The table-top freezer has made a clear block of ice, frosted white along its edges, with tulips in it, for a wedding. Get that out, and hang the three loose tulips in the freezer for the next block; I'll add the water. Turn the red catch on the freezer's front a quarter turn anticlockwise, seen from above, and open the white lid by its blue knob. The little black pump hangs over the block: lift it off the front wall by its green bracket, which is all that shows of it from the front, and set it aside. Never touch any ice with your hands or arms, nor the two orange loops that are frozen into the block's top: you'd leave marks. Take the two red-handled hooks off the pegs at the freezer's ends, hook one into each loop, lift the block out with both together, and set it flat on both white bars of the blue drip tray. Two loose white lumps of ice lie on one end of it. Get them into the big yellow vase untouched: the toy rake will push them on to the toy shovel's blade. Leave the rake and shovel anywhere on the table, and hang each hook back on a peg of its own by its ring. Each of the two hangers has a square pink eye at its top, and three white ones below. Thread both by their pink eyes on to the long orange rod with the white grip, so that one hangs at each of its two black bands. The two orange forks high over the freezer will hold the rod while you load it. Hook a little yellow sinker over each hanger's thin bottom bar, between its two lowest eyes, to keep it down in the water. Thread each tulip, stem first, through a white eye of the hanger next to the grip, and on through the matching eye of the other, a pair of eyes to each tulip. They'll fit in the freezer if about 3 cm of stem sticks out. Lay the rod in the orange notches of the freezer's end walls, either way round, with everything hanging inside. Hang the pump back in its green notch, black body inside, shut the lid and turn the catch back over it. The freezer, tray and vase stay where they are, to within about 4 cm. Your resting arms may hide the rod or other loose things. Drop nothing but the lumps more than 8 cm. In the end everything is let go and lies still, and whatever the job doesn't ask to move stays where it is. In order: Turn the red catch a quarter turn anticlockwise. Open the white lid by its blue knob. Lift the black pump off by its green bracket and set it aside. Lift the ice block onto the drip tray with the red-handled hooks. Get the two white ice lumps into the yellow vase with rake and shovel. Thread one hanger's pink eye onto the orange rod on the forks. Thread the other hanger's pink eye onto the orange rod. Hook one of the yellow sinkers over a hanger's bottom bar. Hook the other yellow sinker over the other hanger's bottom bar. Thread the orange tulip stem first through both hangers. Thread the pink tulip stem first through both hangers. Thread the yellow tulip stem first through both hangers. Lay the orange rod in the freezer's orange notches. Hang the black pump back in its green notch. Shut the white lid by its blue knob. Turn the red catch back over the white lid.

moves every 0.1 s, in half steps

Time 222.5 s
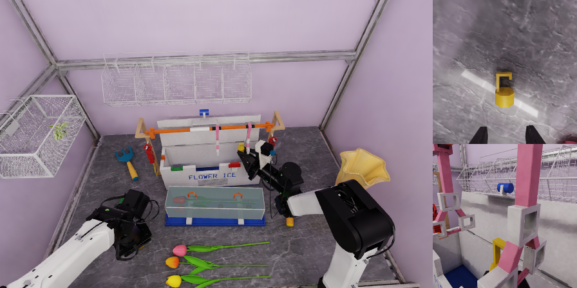C548 R519652374428485567568499573022 L435692307493599513581498559036

hold
hold
hold
hold
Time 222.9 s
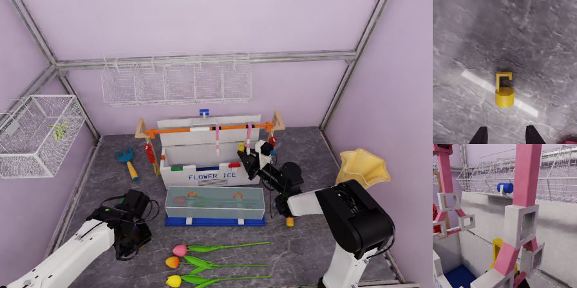C548 R519652374428485567568499573022 L435692307493599513581498559036

hold
hold
hold
hold
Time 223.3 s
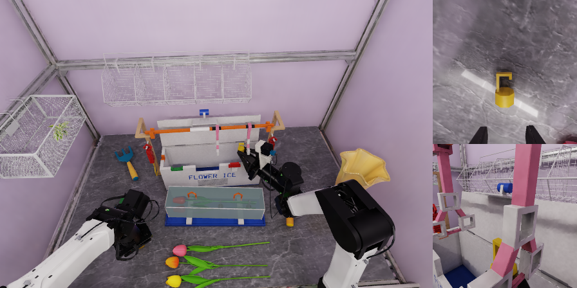C548 R519652374428485567568499573022 L435692307493599513581498559036

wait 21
L498506500
R502500498498498500490 L498514500
R508500498498496500490 L496528502
R512498499 L498536506
R512496499498494500490 L500532510
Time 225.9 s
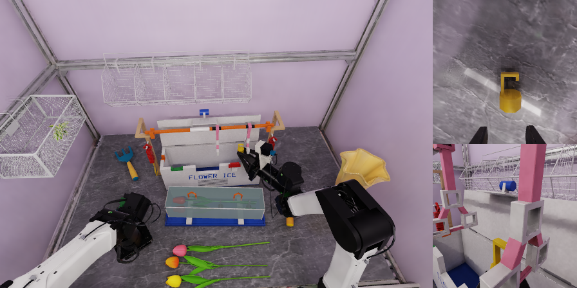C548 R519653374426486566567500575022 L434697306492599510581501559036

R516496501 L499526516506500500500
R518494499 L499520518508500498500
R516492499 L497516518508500498500
R516490499 L497516516506500500500
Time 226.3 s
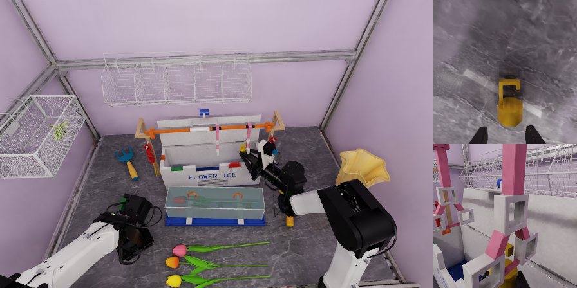C548 R521654374425487565566500575022 L434700306492599510581500558036

R518490497 L497516516
R520490497 L497516514
R520488497 L497516512
R518484497 L495512512
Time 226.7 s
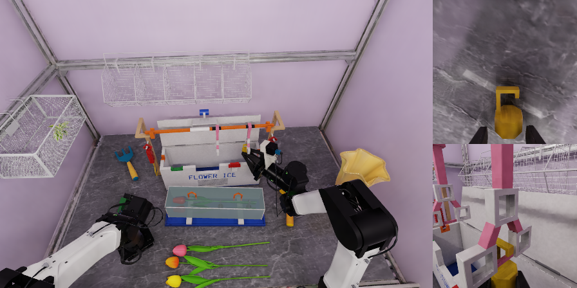C548 R523654374425488565566501575022 L434703307492599510581500558036

R512484497 L495508512
R510484497 L496504510
R508484496 L496502510
R508484496 L496502508
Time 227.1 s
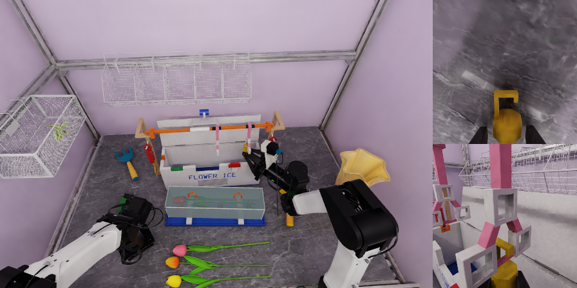C548 R523654374425488565565501576022 L434703307493599511581500558036

R508484496 L496502508
R508484496 L496502508
R508484496 L496500506
R506486496 L498500504
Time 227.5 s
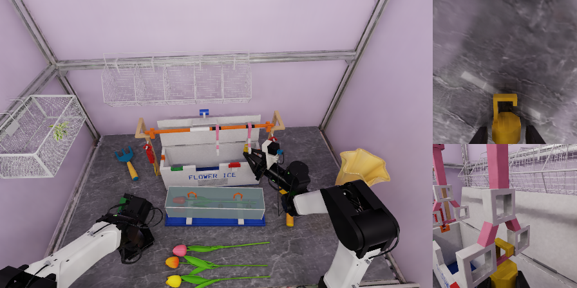C548 R524654374425488565566501575022 L434703308493599512581499558036

R502486498
R500488498
R498492498
R498494500
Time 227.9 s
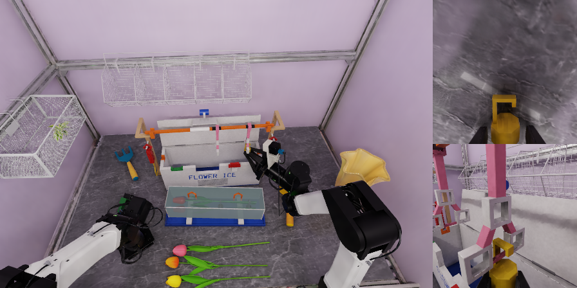C548 R525653374425487565566501575022 L434703308493599512581498558036

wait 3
R500498500
R500500500
R498504498
R498510498502498500490
R498512498
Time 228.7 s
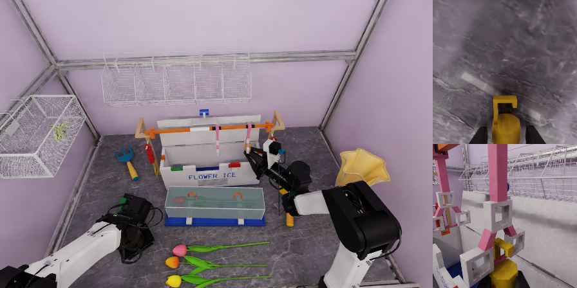C548 R525652374425485565566500576022 L434703308492599513581499559036

R498518498
R498522500
R500524502
R500524502
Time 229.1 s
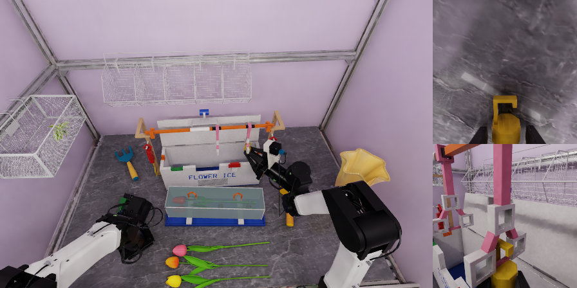C548 R524651373425484564565499576022 L434703308492599513581499559036

R498526502
R498526502
R500524504
R500518504
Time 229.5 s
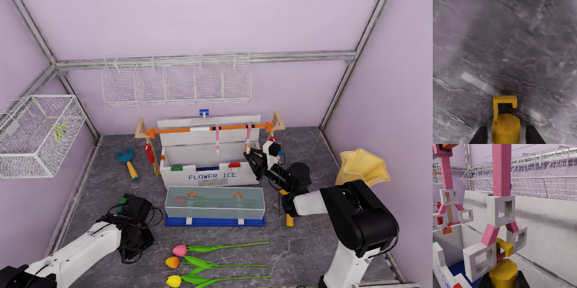C548 R524653373425485564565500576022 L434703308492599513581499559036

R500510502
R500506500
hold
hold
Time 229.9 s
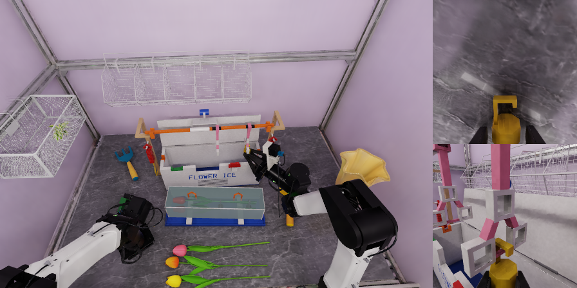C548 R524654373425486564565500576022 L434703308492599513581499559036

hold
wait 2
R500500500500498500515
R500500500500498500515
R498500500500498500513
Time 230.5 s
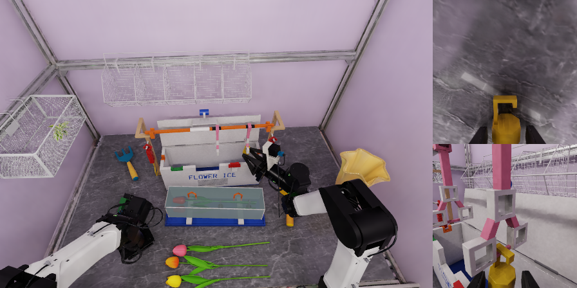C548 R524654373424485564564500576035 L434703308492599513581499559036

hold
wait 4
R508502496
R514502493
R531506474
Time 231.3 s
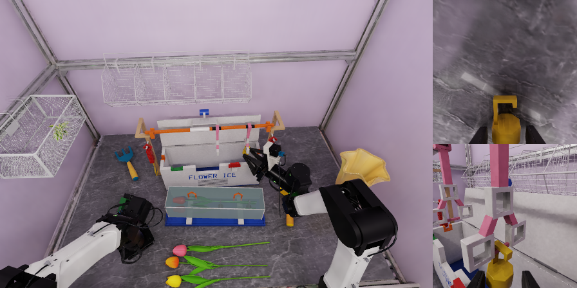C548 R525655373424486564564500577035 L434703308492599513581499559036

R546510454
R544502430504494496500
R532480421512490497500
R516464423518486497500
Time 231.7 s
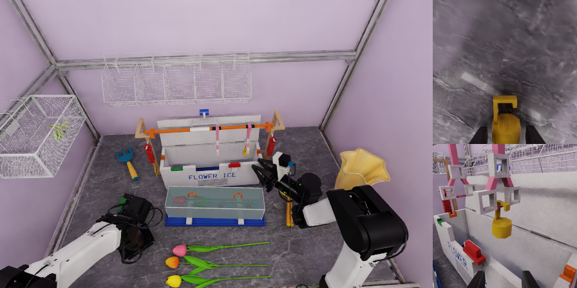C548 R533660365424490564564503577035 L434703308492599513581499559036

R507466436518486497500
R510480452512490497500
R516486463508492496500
R518490467504494496500
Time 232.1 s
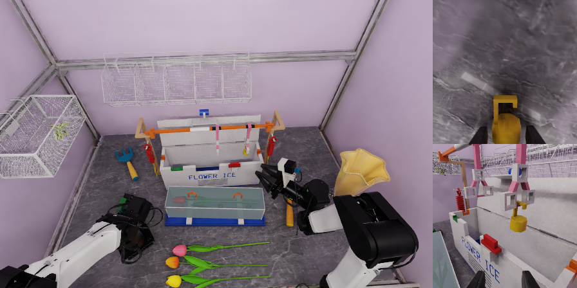C548 R535659359421490560560501580035 L434703308492599513581499559036

R515488471504494496500
R511488473504496498500
R509494476502496498500
R509498476
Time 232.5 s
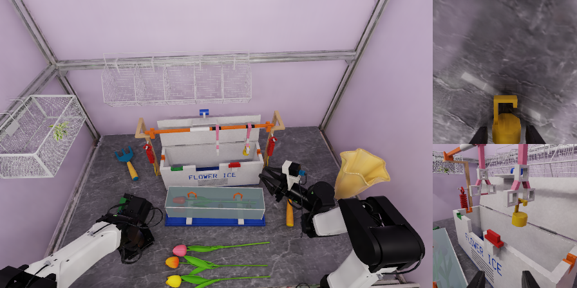C548 R537660356419491559559501581035 L434703308492599513581499559036

R511494479500496498500
R509490480
R505486484
R499492486
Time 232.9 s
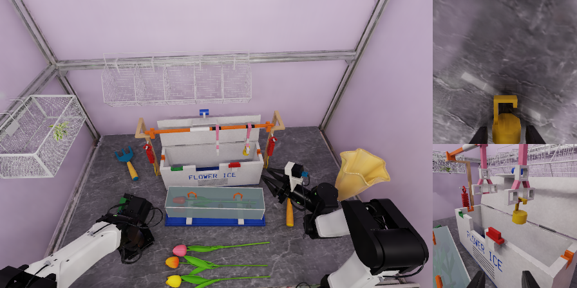C548 R539659355419491558558500581035 L434703308492599513581499559036

R499494490
R499494490
R500494492
R500494492
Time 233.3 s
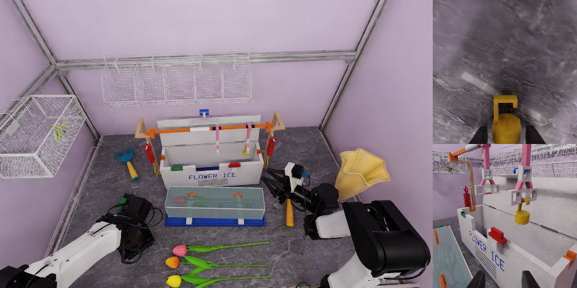C548 R539659354418491557557500582035 L434703308492599513581499559036

R500498496
hold
hold
hold
hold
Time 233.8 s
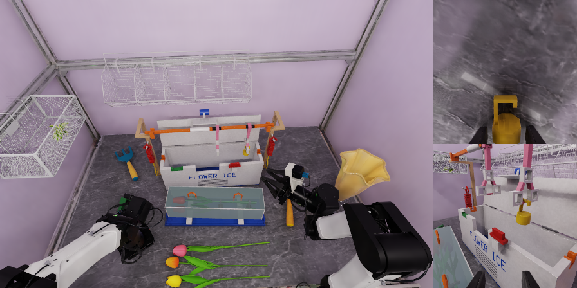C548 R539659353418491557557500582035 L434703308492599513581499559036

L500500500500500500464
L500500500500500500464
L500500500500500500480
L500500500500500500480
L500500500500500500480
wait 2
L500498500
L500494500
L500470500
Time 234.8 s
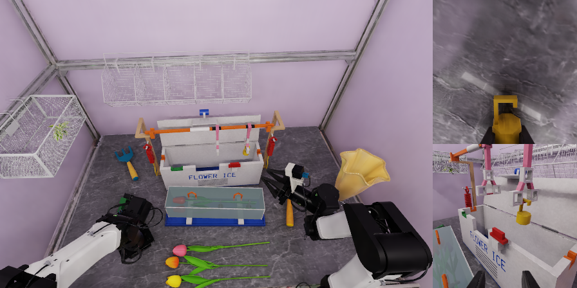C548 R539659353418491557557500582035 L434703308492599512581499559022

L500446502
L499430512508502498490
L501424526514506497490
L496446538524512499490
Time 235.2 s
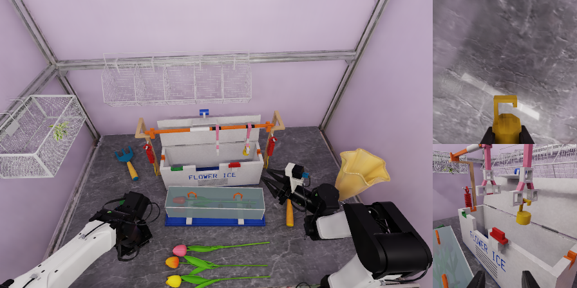C548 R539659353418491557557500582035 L434695309493599515582497557022

L492468548530518501490
L489482564538522504490
L488488578546526506490
L486486583552526511490
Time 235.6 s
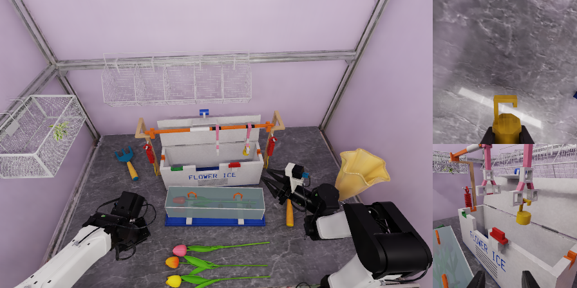C548 R539659353418491557557500582035 L432695314493596527587492548022

L484478589558526511490
L481466593561526515490
L479458595563526517490
L479448593563524521490
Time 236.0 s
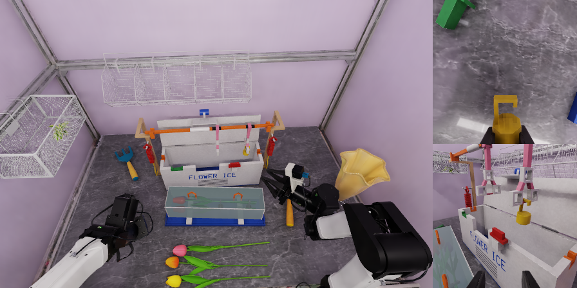C548 R539659353418491557557500582035 L430695322492588547593489535022

L478442589563522521490
L476432585565520525490
L474426581565518527490
L472418575565516529490
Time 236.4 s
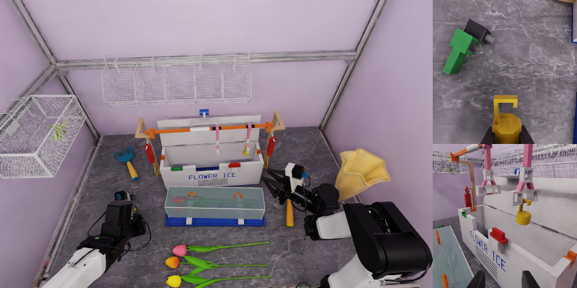C548 R539659353418491557557500582035 L426692329489575565597493524021

L470410573565514531490
L476402573567512531490
L482394573567512531490
L496384576567510529490
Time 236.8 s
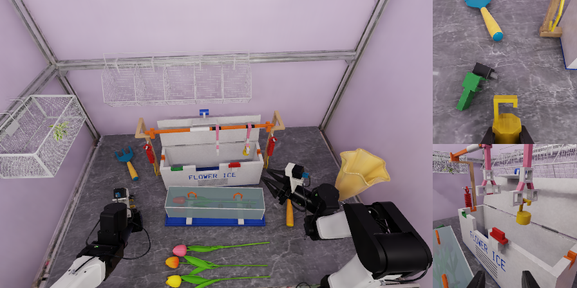C548 R539659353418491557557500582035 L423686335485558580599503516021

L504376580567508527490
L522372585569508523490
L538370586569508517490
L552370583568508511490
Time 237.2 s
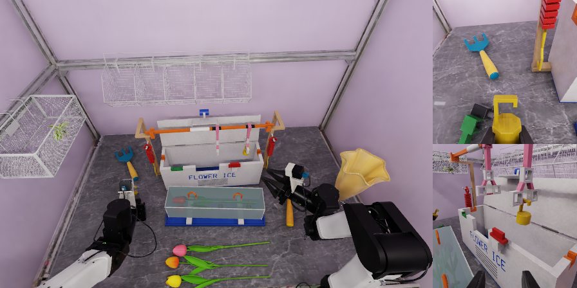C548 R539659353418491557557500582035 L427678345484540590599512512021

L556366577568506503490
L539372562558502499490
L539368560558502495490
L549374555558502493490
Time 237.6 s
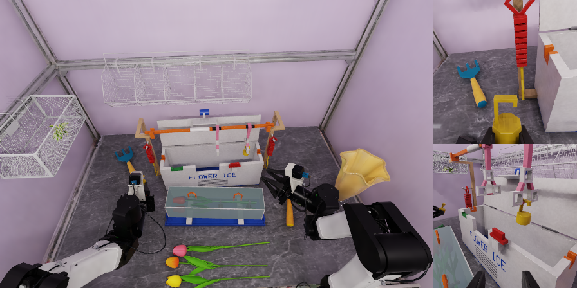C548 R539659353418491557557500582035 L434670352486525596599513511021

L567382555559504491490
L580388552559506489490
L550392541553502489490
L550390535551500485490
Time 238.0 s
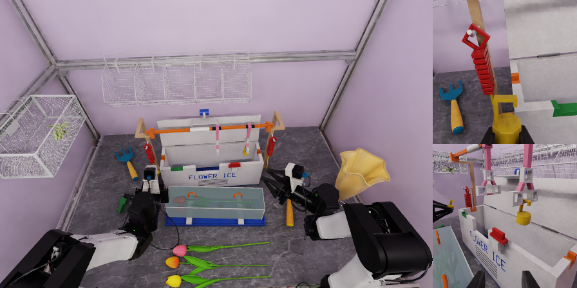C548 R539659353418491557557500582035 L445666359491512599599511507021

L561394529551500483490
L577402530549500482490
L591414525545502484490
L583418518541500484490
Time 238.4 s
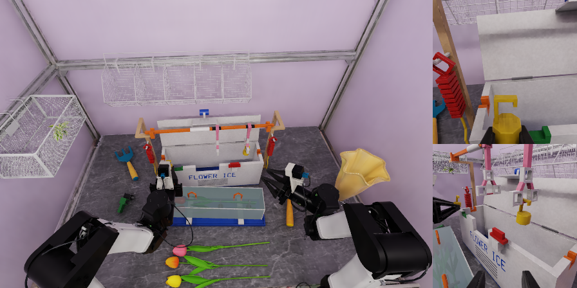C548 R539659353418491557557500582035 L458662363494501600600508506022

L579420514539498482490
L580428510533496484490
L582436506527496485490
L582444502523496487490
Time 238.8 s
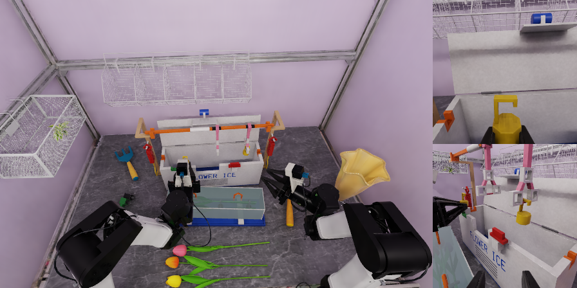C548 R539659353418491557557500582035 L473658364495493600600504506022

L552450501521496487490
L552460499517494489490
L560464497514494491490
L572464498512496491490
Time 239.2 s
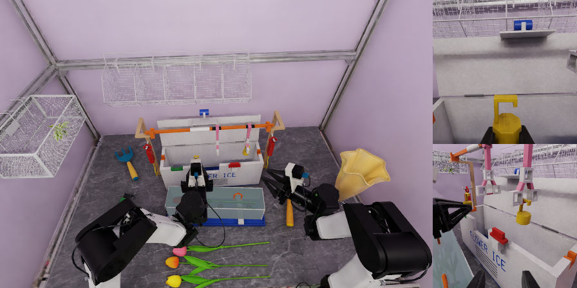C548 R539659353418491557557500582035 L483657364492490599600504508022

L574464500512500491490
L558468507510498491490
L537474512508498492490
L523476519506498494490
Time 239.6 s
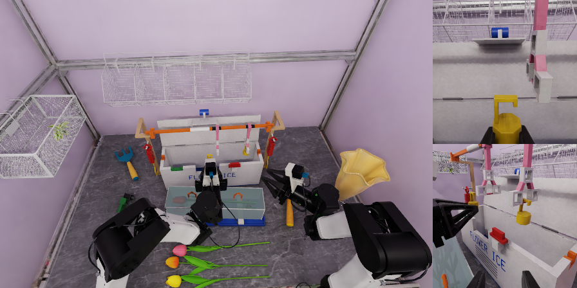C548 R539659353418491557557500582035 L493655365492489599600502508022

L511478525506500494490
L509476528508500494490
L507478526508502494490
L503478524508502494490
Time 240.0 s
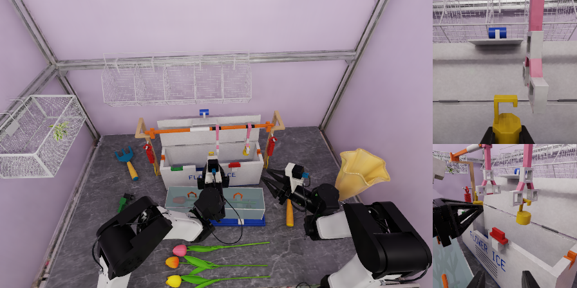C548 R539659353418491557557500582035 L493655367491489599600502509022

L503476524508502494490
L505474526508504494490
L507474528508506494490
L507476522508506494490
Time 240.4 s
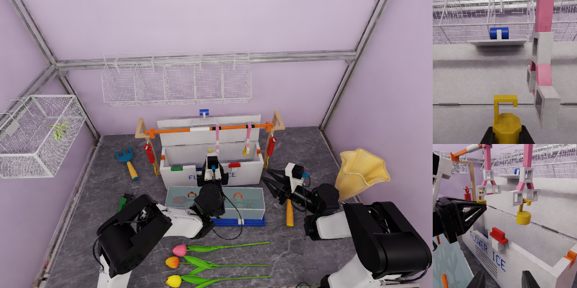C548 R539659353418491557557500582035 L493654370490489599599503511022

L509478516508506494490
L511478513508506492490
L511476511508506492490
L509476510510506493490
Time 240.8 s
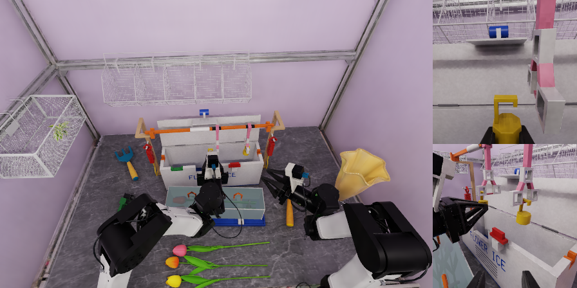C548 R539659353418491557557500582035 L493655371490490599599504510022

L510474508510506493490
L506476508508506492490
L502480504508504492490
L500484502506502494490
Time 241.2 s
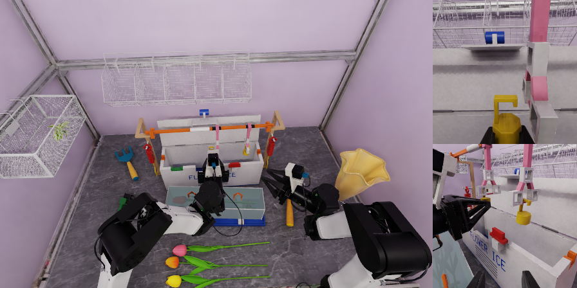C548 R539659353418491557557500582035 L494653372492487599600501508022

L500488500504500496490
L500494500
hold
hold
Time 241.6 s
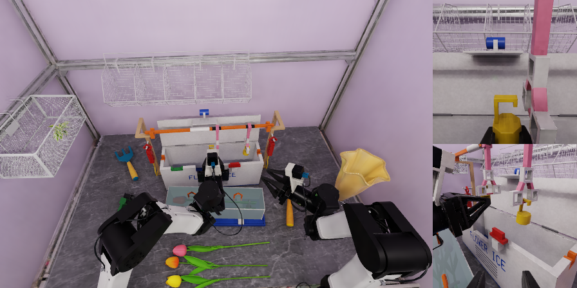C548 R539659353418491557557500582035 L494651372492486599600500508022

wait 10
L504502498
L508502498500502502490
L516502499
L522502499
L520500499
L518500499
L522502497
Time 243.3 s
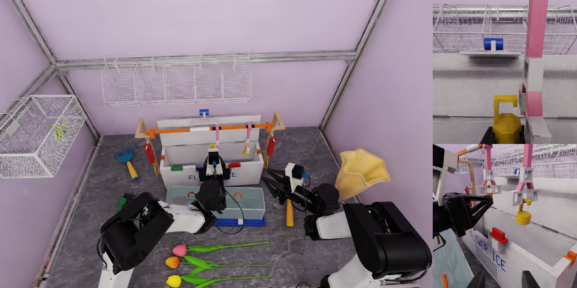C548 R539659353418491557557500582035 L495651373492485599600499508022

L524504495
L522504495
L518504495
L514504497
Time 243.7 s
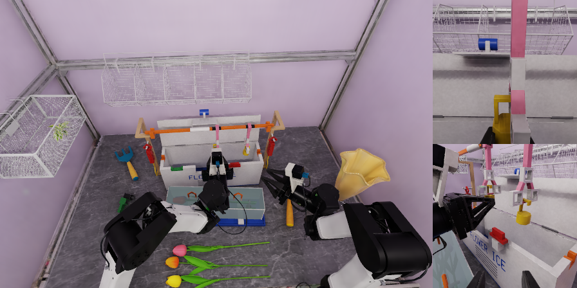C548 R539659353418491557557500582035 L497651373492485599600499508022

L510504497
L508506496
L508504496
L508504496
L508504496
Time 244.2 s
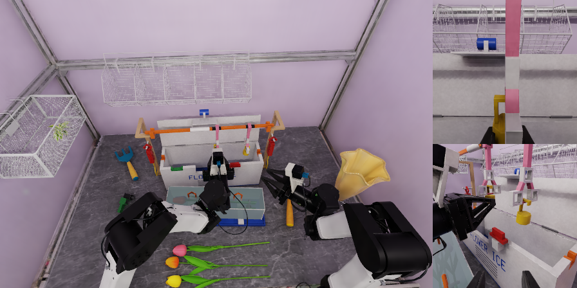C548 R539659353418491557557500582035 L498651372492485599600500508022

L506504498
hold
hold
hold
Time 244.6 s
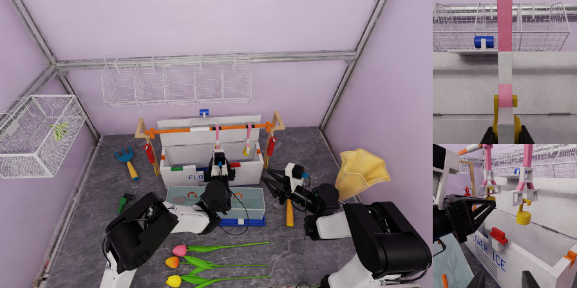C548 R539659353418491557557500582035 L499652372492486599600501508022

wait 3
L500502500
L500506498500498498490
L502510498500496498490
L502510498
L502508498
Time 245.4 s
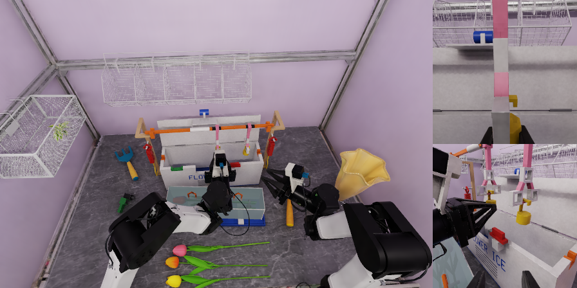C548 R539659353418491557557500582035 L499654372491487599600502509022

hold
L498494498
L498494498
L498494498
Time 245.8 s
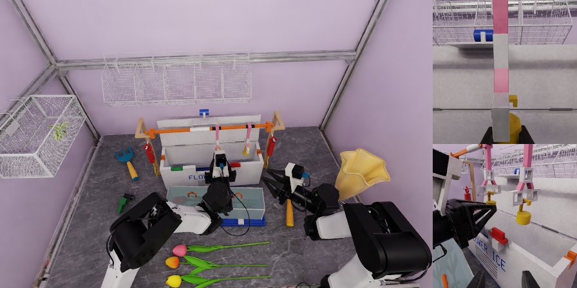C548 R539659353418491557557500582035 L499654372491487599600501509022

L500496498
L500496498
hold
hold
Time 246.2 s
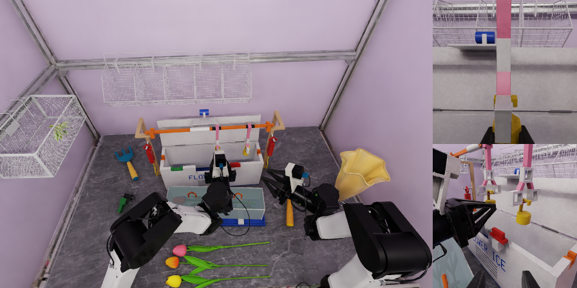C548 R539659353418491557557500582035 L499654372491486599600500510022

hold
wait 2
L500502500500498500514
L500502500500498500513
L500500500500498500511
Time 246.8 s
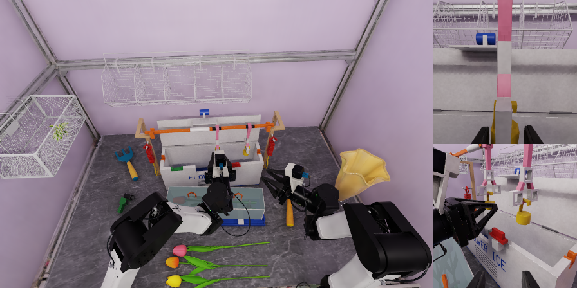C548 R539659353418491557557500582035 L499653372490485598599499510033

hold
L500506500
L500506500
L500506500
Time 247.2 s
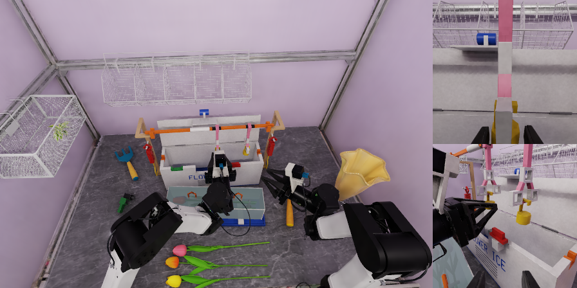C548 R539659353418491557557500582035 L499653372490485598599499510033

hold
L503504488
L503506476
L506504452498502502500
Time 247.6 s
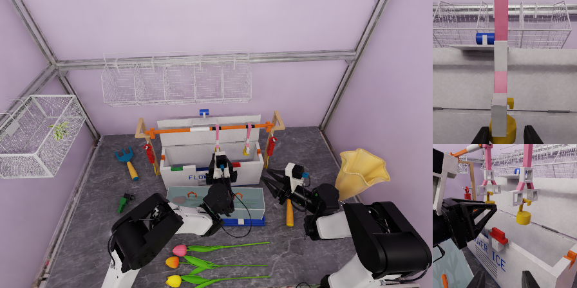C548 R539659353418491557557500582035 L500654370490486598599499510033

L505504434496504504500
L503486434493512514500
L503448442495520516500
L498422452493526518500
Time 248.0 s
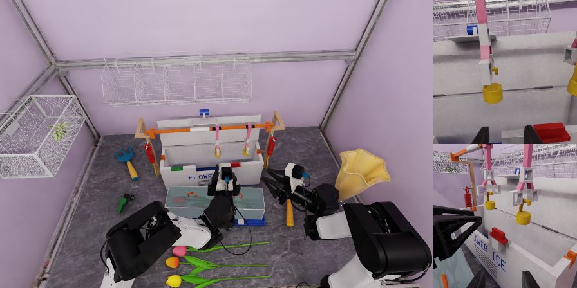C548 R539659353418491557557500582035 L503654360497490599600507503033

L504424452491534524500
L508456452484538531500
L512488453480542539500
L516516453476542543500
